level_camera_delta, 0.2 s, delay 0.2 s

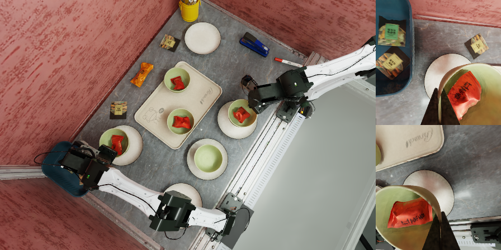R 266 816 252, -24 97 5, 75 15 65, 6. L -332 817 48, -25 91 34, 55 -16 82, 8. Camera 930, 0 98 20, 100 0 0

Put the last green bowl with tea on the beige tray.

R498497501500500499494 L504496503500500500492
